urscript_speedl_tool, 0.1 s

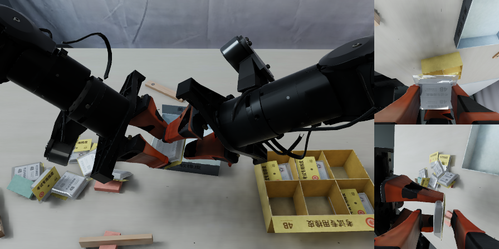R -8 323 294, -77 61 20, 63 78 4, 39. L -38 339 296, 71 71 -1, 15 -13 98, 37. Camera 476, -1 71 71, 100 1 0

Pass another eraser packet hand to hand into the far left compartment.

speedl(in_tool([0.000, 0.000, 0.000, -0.01, 0.02, 0.03]), a=5) # right
rq_move(153) # right
speedl(in_tool([0.000, 0.000, 0.000, 0.00, 0.00, 0.00]), a=5) # left
rq_move(255) # left
